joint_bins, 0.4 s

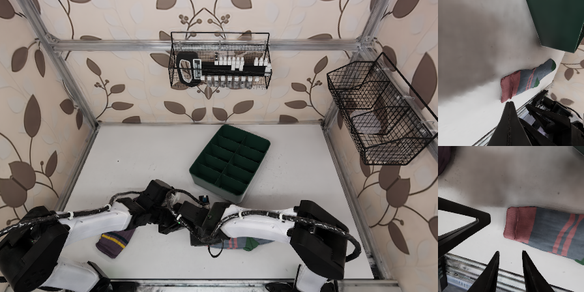R joints 66 96 61 -40 7 57, 160 0 71, 21 19 -96, 15 -97 -16, 34. L joints -37 83 35 -10 27 -55, 208 55 64, 10 -65 -76, 14 -74 65, 0. Camera -139 -60 892, 64 1 -77, 1 -100 -1

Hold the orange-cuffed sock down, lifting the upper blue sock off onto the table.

122 141 109 159 127 127 91 121 167 128 170 124 122 0
